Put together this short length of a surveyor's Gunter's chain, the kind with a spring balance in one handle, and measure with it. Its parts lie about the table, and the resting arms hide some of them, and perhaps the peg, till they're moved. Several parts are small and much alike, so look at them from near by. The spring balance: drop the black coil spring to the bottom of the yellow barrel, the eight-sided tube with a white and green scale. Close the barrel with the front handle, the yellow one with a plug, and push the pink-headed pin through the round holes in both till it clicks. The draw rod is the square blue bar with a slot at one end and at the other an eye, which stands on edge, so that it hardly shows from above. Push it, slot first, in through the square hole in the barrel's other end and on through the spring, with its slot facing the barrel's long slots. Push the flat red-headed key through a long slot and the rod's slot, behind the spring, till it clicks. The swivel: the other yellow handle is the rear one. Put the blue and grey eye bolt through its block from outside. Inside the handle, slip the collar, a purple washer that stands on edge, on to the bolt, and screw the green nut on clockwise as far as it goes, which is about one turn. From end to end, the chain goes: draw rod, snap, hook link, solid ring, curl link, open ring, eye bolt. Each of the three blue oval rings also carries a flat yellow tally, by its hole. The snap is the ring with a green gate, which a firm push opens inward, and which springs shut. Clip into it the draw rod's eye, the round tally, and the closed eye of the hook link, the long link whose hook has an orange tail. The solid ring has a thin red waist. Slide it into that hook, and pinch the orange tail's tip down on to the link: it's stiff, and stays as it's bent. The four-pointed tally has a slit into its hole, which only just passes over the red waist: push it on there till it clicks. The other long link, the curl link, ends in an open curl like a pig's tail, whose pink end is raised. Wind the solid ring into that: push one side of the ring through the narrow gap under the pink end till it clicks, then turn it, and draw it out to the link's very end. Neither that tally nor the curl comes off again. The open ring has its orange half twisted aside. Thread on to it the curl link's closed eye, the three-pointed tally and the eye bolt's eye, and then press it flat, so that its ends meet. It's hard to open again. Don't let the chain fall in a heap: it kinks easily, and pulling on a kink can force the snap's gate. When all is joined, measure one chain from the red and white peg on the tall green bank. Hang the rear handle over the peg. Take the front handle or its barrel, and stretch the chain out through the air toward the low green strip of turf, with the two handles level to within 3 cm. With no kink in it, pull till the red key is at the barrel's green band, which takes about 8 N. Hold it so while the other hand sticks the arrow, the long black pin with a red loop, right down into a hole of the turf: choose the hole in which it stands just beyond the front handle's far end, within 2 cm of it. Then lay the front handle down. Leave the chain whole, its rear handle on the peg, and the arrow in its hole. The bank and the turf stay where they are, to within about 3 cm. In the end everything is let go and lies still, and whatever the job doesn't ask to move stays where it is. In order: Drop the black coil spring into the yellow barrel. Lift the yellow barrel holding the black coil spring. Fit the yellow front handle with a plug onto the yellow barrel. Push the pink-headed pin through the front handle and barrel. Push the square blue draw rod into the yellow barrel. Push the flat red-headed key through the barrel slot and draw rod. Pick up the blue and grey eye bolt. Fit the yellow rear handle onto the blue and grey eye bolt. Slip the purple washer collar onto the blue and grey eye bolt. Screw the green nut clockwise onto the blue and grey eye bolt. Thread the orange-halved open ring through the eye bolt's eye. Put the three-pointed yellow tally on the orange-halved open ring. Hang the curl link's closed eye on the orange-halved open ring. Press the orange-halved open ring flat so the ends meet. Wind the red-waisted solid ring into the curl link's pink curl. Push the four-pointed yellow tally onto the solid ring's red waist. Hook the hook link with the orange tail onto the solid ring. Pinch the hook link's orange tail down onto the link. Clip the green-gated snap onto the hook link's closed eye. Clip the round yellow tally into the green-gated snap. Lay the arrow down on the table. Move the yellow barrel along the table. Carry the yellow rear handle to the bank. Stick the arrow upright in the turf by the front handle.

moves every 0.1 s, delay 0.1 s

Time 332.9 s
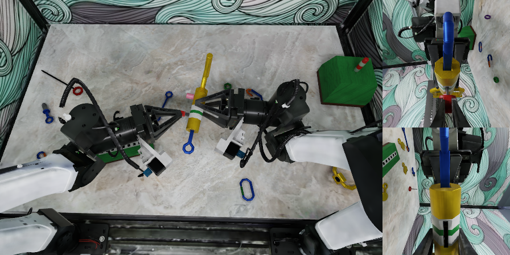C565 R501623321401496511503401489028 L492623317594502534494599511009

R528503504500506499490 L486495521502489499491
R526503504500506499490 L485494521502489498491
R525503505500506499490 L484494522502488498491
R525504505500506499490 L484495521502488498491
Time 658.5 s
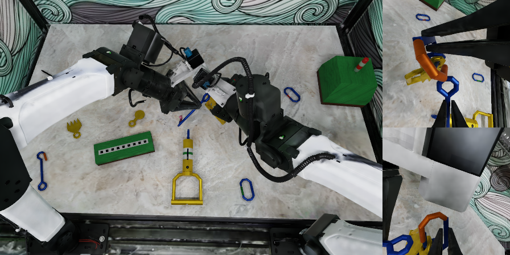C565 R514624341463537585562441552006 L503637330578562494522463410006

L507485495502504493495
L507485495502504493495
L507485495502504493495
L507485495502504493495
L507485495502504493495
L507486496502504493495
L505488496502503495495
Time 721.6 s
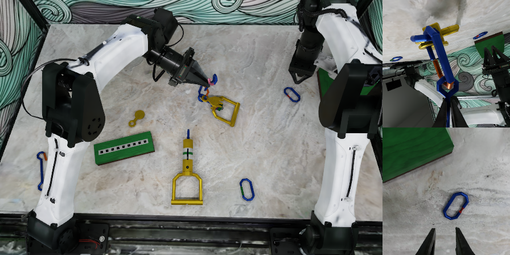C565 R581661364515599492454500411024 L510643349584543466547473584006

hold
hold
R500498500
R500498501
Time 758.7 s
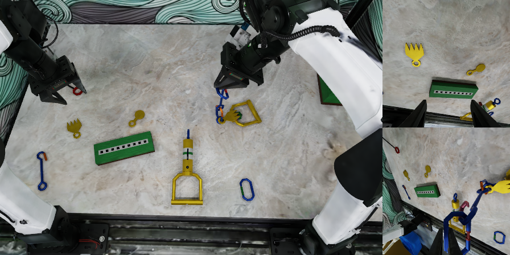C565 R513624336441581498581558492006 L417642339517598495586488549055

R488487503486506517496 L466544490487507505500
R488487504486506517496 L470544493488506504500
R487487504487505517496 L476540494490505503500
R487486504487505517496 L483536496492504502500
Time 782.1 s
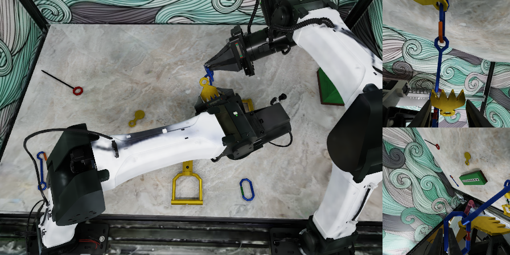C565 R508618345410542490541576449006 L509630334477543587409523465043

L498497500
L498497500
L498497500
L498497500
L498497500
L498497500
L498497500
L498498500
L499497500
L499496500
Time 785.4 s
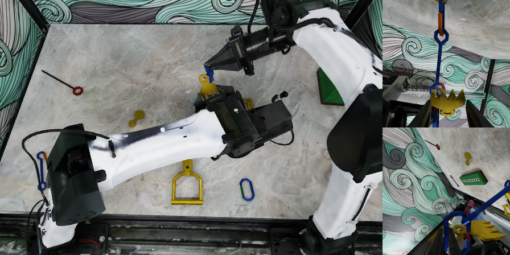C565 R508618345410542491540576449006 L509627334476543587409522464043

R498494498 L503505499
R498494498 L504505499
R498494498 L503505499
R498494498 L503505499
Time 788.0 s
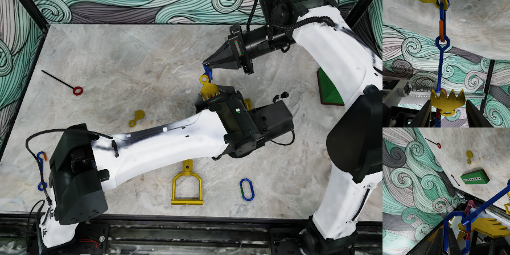C565 R507616344410541490541576449006 L509628335476543587409522464043

L501502499
L501502499
L501502499
L501502499
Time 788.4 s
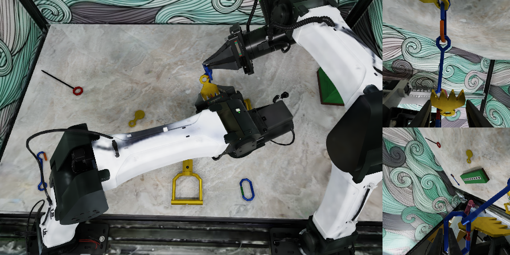C565 R507616344410541490541576449006 L509628335476543587409522464043

L501502499
L501502499
L501502499
L501502499
R501502501 L501502499
R501504501 L501502499
R502505502499502500496
R503506502
R503506502
R503506501
R503505500
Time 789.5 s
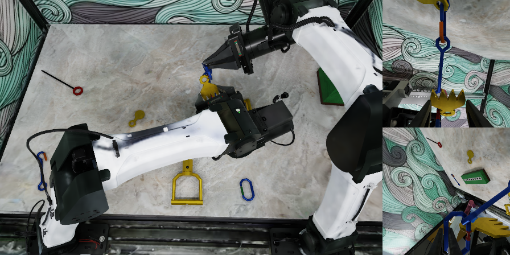C565 R507616345409541490540577450006 L509628334476543587409522464043

R503505500
R503505500
R503505499
R503505499
R503505499
R503505499
R503505499
R503505499
R502504499
R502504499
R503504500
R503504500
R503504500
R503504499
R501505499
R499505497
R499505498
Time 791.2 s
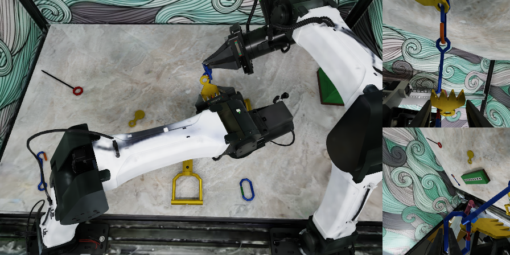C565 R507616345409541490540577450006 L509629334476543587409522464043

R500504498
R501502497 L500498501
R501502497 L500498501
R501502497 L500498501
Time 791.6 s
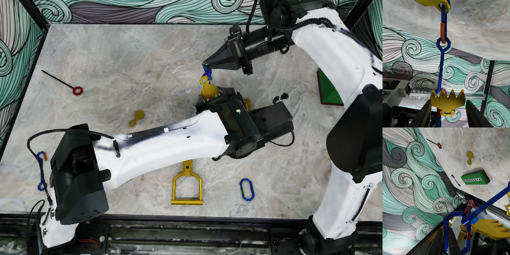C565 R507617345409541490540577449006 L509629334476544587409521464043

R501502497 L500498501
R501502497 L500498501
R501501497 L500498501
R501501497 L500498501
R501501497 L500498501
R501501497 L500498501
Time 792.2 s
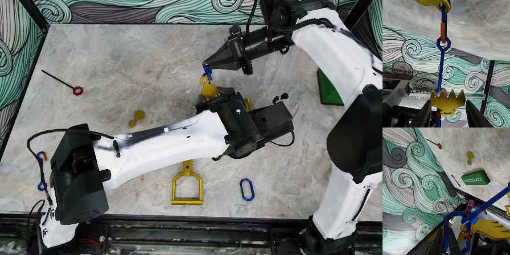C565 R507617345409541491539576449006 L509629334476544587409521464043

R501501497 L500498501
R500501497 L500498501
R500500497 L500498501
R500500497 L500498501
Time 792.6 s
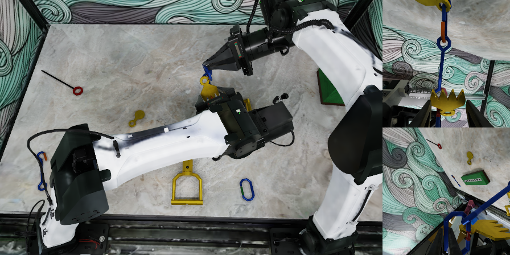C565 R507617345409540491539577449006 L509629334476544587409521464043

R500500498 L500498501
R500500498
R500501497 L500498501
R501501496
R501502496 L500498501
R501502496
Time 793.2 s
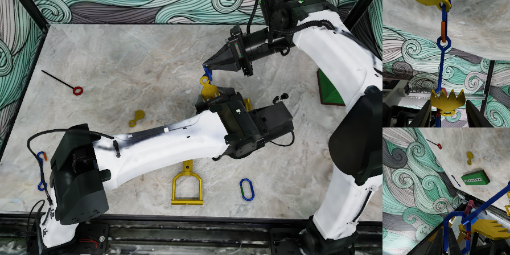C565 R507618344409540491539576449006 L510629334476543587409523464043

R500501497
R499501497 L498499500
R499502497 L498499500
R500502497 L498499500
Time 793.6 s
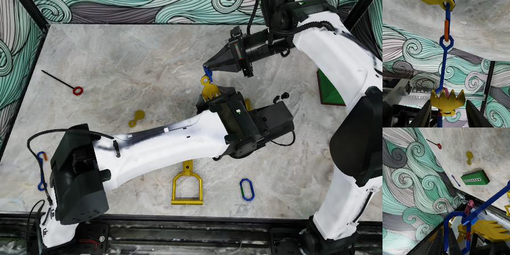C565 R507618344409540491539577449006 L510629334476543587409523464043

R499502497 L498499500
R499502497
R500502497
R500502497
R500502497
R500501497
R500501497
R500501497
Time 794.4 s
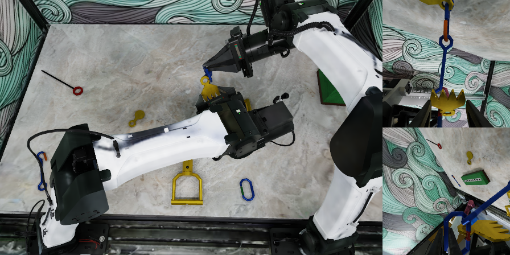C565 R507618344409540491539577449006 L510629334476543587409522464043

R500502497
R500502497
R500501498
R500501498
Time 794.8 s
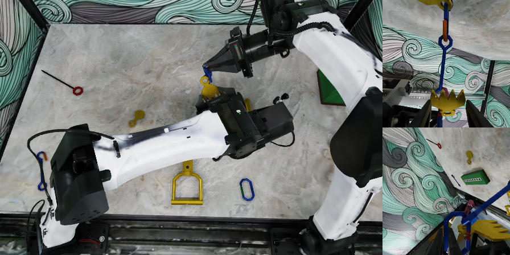C565 R507618344409540491539577449006 L510629334476543587409521464043

R500501498
R500501498
R500501498
R500501498
R500501498
hold
R498501498499499499496
R496501498498499500496
R494502497498498501496
R493502497498498501496
R491502496497498502496
R490502496496497503496 L502499500
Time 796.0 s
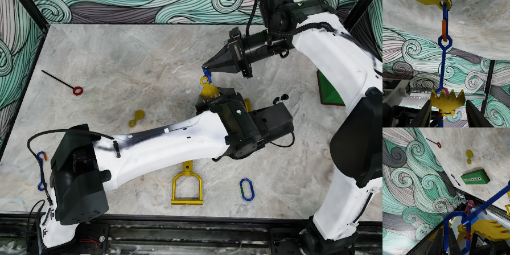C565 R506618343409540491539577449006 L509629334476543587409520464043

R489502496496497503496 L502499500
R488502495496497504496
R488502496496497504496 L502499501
R491503497496497504496
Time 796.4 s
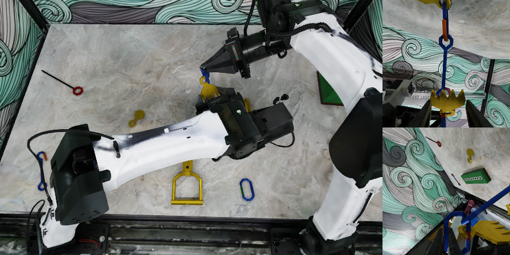C565 R504618342409539489539576449006 L510628334476543587409521464043

R495503500496498503496
R497504501496499503496 L501502500
R497504501497499503496 L501502500
R497504501497499503496 L501502500
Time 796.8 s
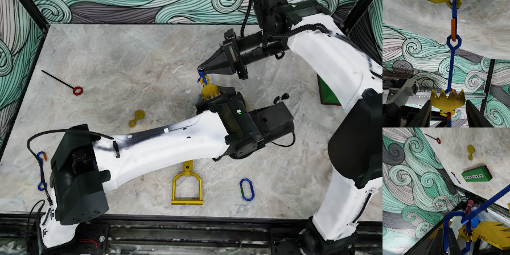C565 R504617342409539488539576449006 L510628334476543587409521464043

R497504501497499503496 L501502499
R497504501496499503496 L501502499
R497504501497499503496 L501502500
R497504501497499503496 L501502500
R497504501497499503496 L501502500
R497504501497499503496 L501502499
R497504501497499503496 L501502500
R500503502498500502496 L501502500
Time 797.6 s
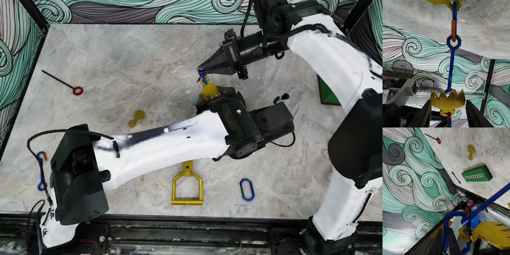C565 R504617342409539488539576448006 L509628334476543587409521464043

R503501502499501501496 L501502500
R504501503500502500496 L502502500
R505500502 L502502500
R506499501502503498496 L502502500
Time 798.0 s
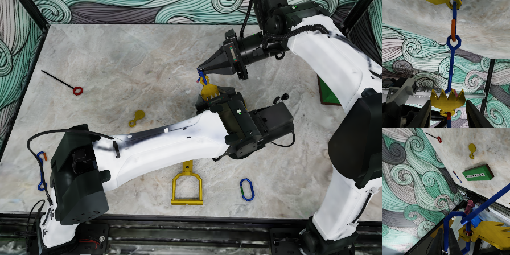C565 R504618342408536488537576447006 L509628334476543587409521464043

R507497498503503497496 L502501500
R507495496503503497496
R506495497503502497496
R506496499502502497496
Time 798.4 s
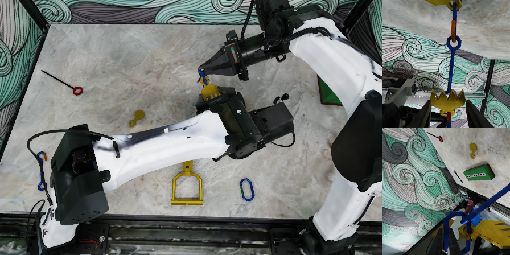C565 R504617341407536489536577448006 L510628334476543587409521464043

R505498501502502497496
R505498501502502497496
R505498501502502497496
R505498501502502496496
R505498500502502496496
R505498501502502497496
R505498501503502497496
R505498501503502497496
R505498501502502497496
R505499500502502496496
R505499500502502496496
R504499500502502496496 L500502500500500500514
R504499500502502497496 L500502500500500500509
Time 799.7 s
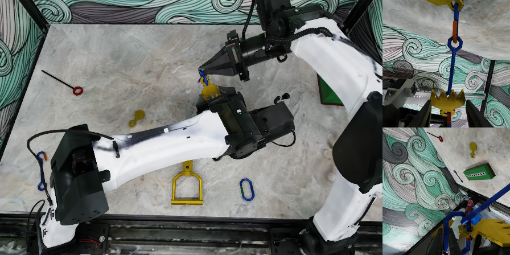C565 R504617341407536489536577447006 L510628334476543587409522464043

R504499500502502497496 L500502500500500500508
R504497502503502497496 L497503499
R504495503505501497496 L495504498498500504500
R504494503505501497496 L495504498498500504500
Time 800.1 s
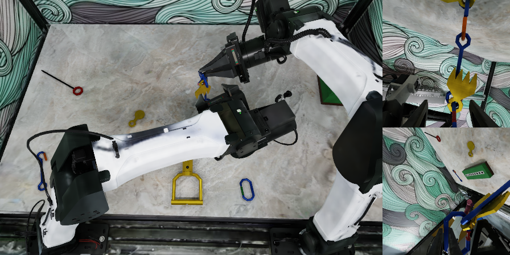C565 R505618340408536488537575445006 L511627335478543588410526465052

R504494503505501497496 L495504497498500504500
R503493504506501498496 L494500487498500504500
R503493505507501498496 L494497477498501504500
R503493506507501498496 L486493466498499503500
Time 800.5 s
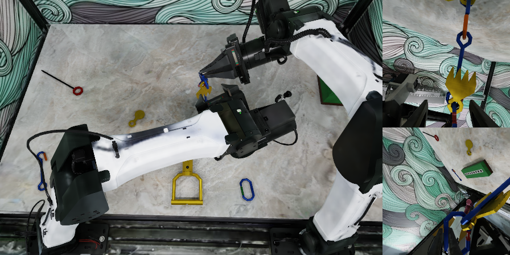C565 R505618339408537487537574444006 L511627333477543587410525464052

R503493506507501498496 L481488458498498502500
R503493506507501498496 L476486463498496501500
R503493506507501498496 L462487483497491498500
R503493506508501498496 L452492502496487496500
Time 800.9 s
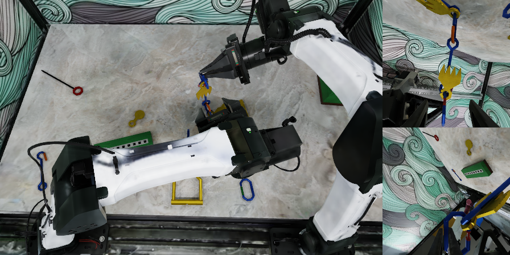C565 R505618339408537487537574444006 L510626323478544587410526464052

R503493506507501498496 L447497512494485495500
R503494505506501498496 L442503515492483494500
R503494504505501499496 L444507512491483493500
R503495504505501499496 L451508505491485493500
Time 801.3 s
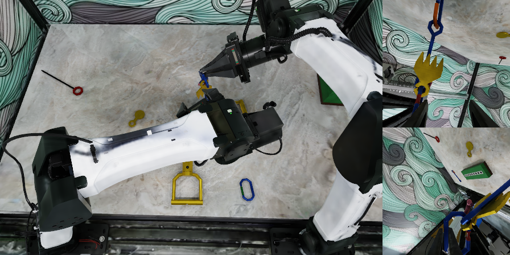C565 R505618340408538488538575445006 L494626331467550580421532447052

R502495503505501499496 L451509502492485492500
R503495504504501499496 L450509501492484491500
R503495504504501499496 L452509500492485492500
R503495504504501499496 L452508500493484490500
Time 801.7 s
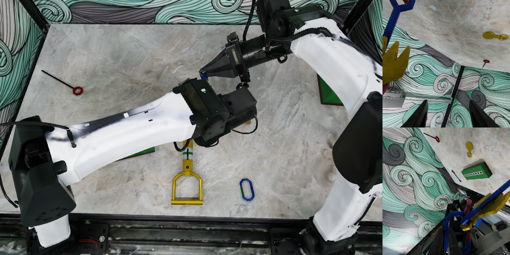C565 R505618340408538488538575445006 L483628334460556573432535436052

R502495504504501499496 L452509497493484489500
R502495504505501499496 L456509495494486491500
R501496502504501499496 L455509494494485490500
R500497501504501498496 L454511492494484489500
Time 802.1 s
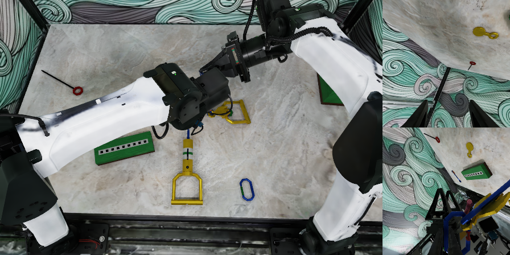C565 R505617340408538489538575446006 L471629337455562565446539425052

R500496501504500498496 L459511491494485490500
R499497500505500497496 L457510489494484489500
R498497499505500496496 L457511488495483488500
R498498499505500496496 L461511486495486490500
